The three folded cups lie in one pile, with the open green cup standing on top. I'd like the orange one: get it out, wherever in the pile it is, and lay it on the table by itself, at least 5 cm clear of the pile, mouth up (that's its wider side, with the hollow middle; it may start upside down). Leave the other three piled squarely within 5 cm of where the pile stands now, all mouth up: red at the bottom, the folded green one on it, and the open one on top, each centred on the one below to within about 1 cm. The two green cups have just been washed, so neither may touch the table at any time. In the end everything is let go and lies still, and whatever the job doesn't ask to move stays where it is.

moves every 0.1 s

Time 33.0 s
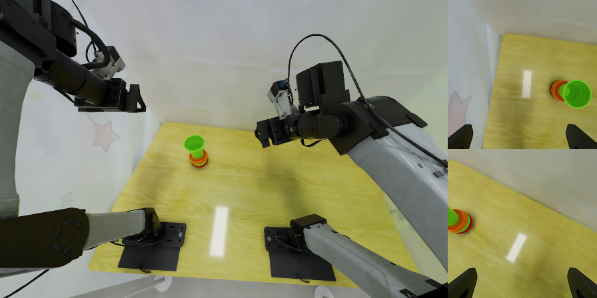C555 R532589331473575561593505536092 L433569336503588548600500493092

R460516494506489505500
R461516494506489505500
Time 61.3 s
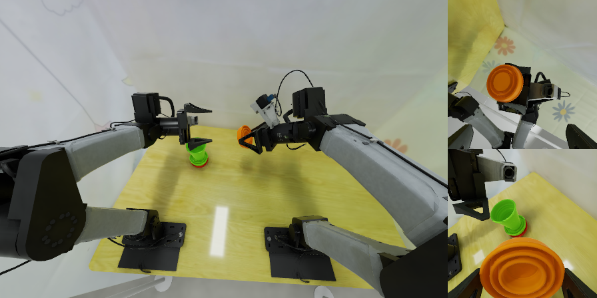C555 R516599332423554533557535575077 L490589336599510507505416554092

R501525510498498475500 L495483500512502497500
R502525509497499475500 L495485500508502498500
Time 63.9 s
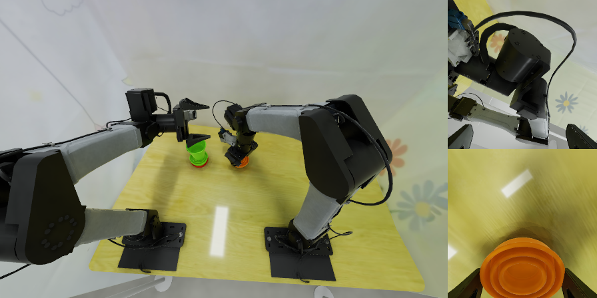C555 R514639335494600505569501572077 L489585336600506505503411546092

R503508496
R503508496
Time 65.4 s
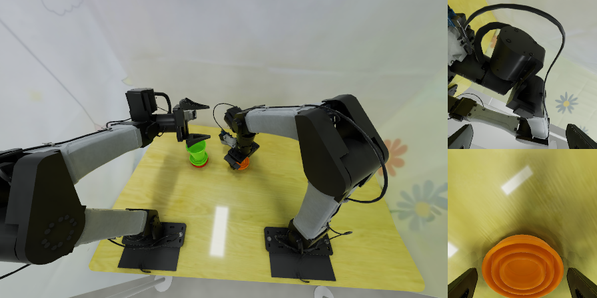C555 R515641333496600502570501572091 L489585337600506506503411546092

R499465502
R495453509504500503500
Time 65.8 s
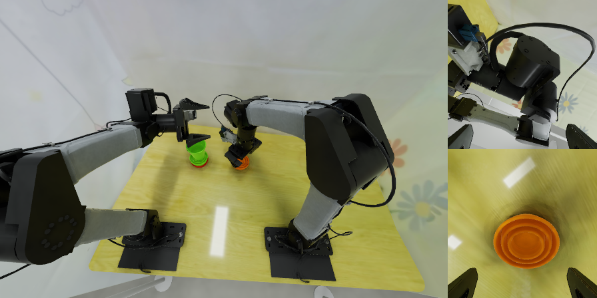C555 R516632332498600498570503572091 L489585337600506506503411546092

R494460511507500504500
R495473509506500504500
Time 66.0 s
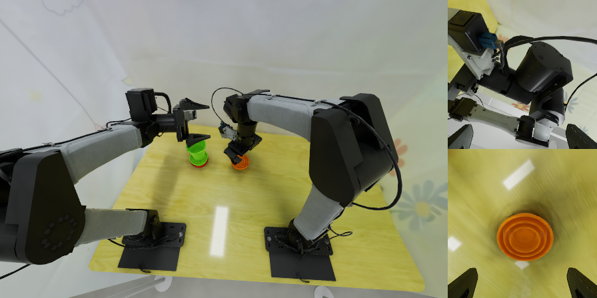C555 R516628333497600499570502572091 L489585337600506506503411546092

R496479507505500503500
R496481507505500503500
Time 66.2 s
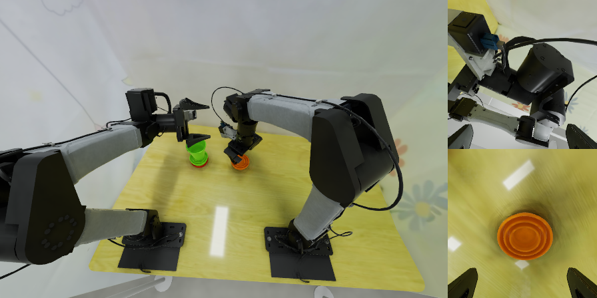C555 R516628332497600499570502572091 L489585337600506506503411546092

R496481507505500503500
R496481507505500503500
R496481507505500503500
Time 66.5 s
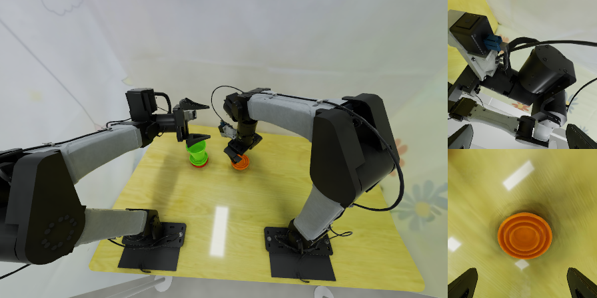C555 R515627333497600501570502572091 L489585337600506506503411546092

R497484506504500503500
R498490504503500502500
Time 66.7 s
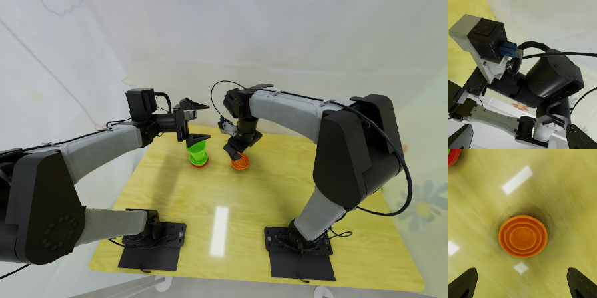C555 R515624334495600503569501572091 L489585337600506506503411546092

R500497501
hold
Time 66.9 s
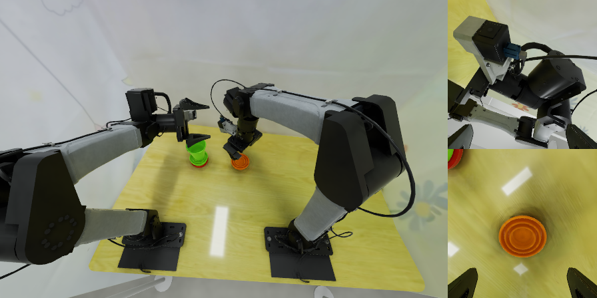C555 R515623334495600504569501572091 L489585337600506506503411546092

hold
hold
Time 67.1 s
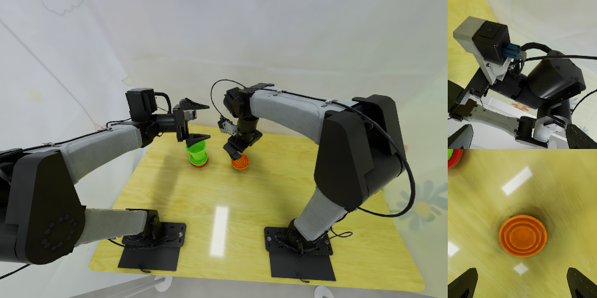C555 R515623334495600504569501572091 L489585337600506506503411546092

hold
hold
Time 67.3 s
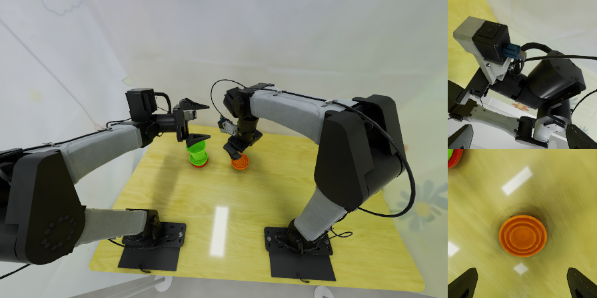C555 R515623334495600504569501572091 L489585337600506506503411546092

hold
hold
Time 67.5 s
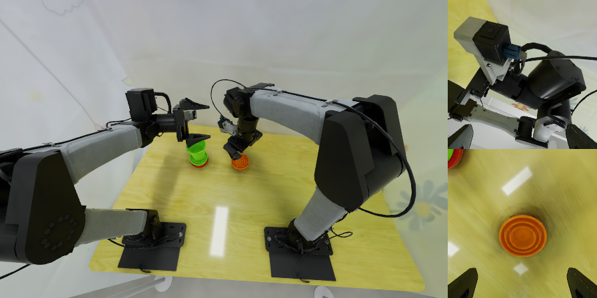C555 R515623334495600504569501572091 L489585337600506506503411546092

hold
hold
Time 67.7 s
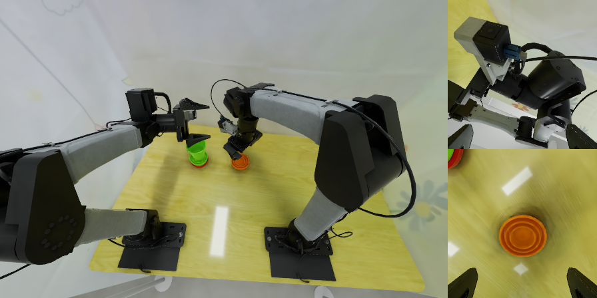C555 R515623334495600504569501572091 L489585337600506506503411546092

hold
hold
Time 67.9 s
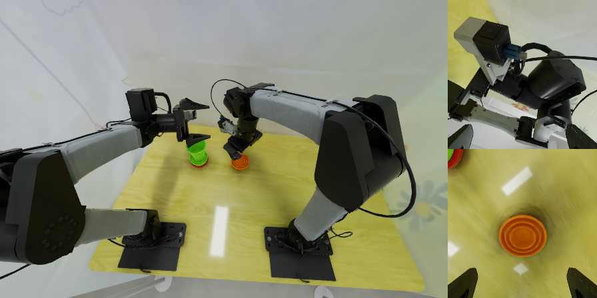C555 R515623334495600504569501572091 L489585337600506506503411546092

done
